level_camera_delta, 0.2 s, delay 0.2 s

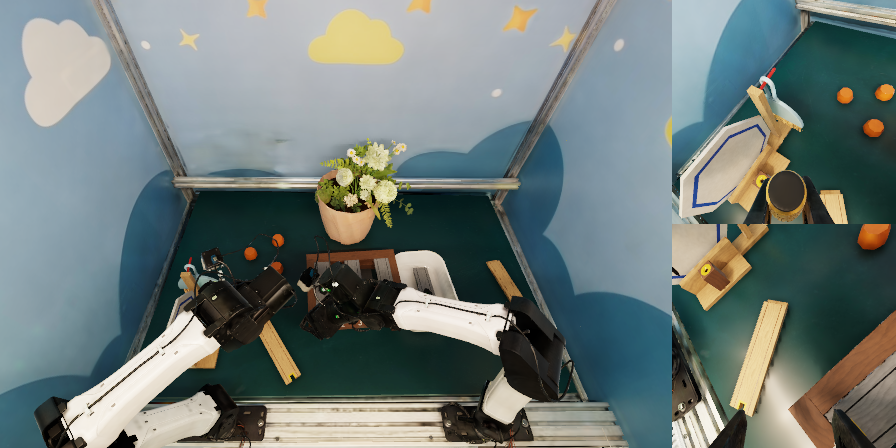R -44 759 329, -63 76 16, 57 31 76, 60. L -242 639 335, -53 57 63, 82 14 56, 19. Camera 890, 1 77 64, 100 -2 0

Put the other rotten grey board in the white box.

R486486503502497507501 L459503489516471504482
